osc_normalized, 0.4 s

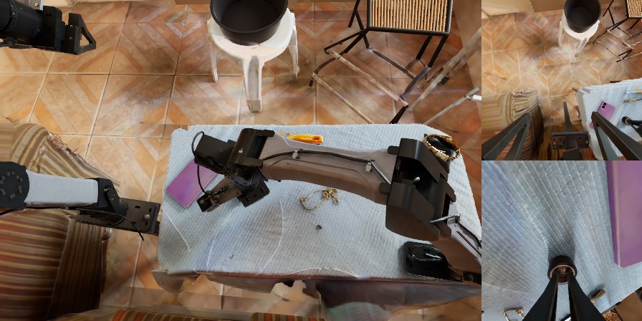R 99 78 31, 2 11 -99, 77 63 9, 16. L 276 436 304, 47 -3 -88, -4 -100 1, 92. Camera -84 -1 715, 35 14 -93, 16 -98 -9

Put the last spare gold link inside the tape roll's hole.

[0.005, 0.015, 0.202, 0.104, -0.028, 0.000, 0.68, 0.000, 0.000, 0.000, 0.000, 0.000, 0.000, -1.00]
